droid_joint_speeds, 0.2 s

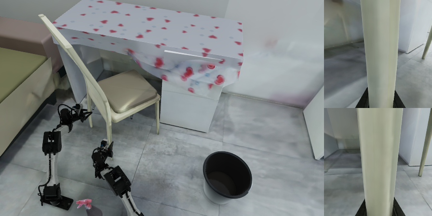R joints 57 120 67 54 58 0, 399 71 197, 100 -1 1, -1 -100 -2, 26. L joints 20 139 100 38 61 0, 616 343 188, 75 -67 0, -67 -75 1, 24. Camera -325 -431 1453, 67 15 -73, 27 -96 5

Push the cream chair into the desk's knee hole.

[-0.06, 0.00, -0.02, 0.02, -0.15, 0.00, 1.00, 0.13, -0.19, -0.33, 0.11, -0.03, 0.02, 1.00]
